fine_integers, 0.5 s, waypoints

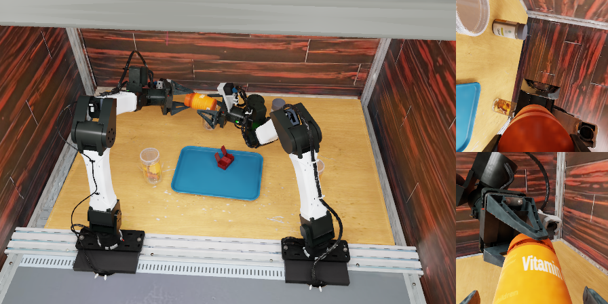R 422 51 218, 31 94 10, 95 -31 -2, 82. L 441 110 227, 29 -93 -23, 21 -18 96, 53. Camera -606 -72 1093, 68 3 -73, 5 -100 1
42242,5079,21808,-13552,-9649,-14855,8247,44084,11027,22677,17614,4033,1101,5256

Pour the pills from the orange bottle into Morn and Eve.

42502,5574,22293,-13386,-9799,-15075,5256,44092,11026,22636,17612,4028,1096,4228
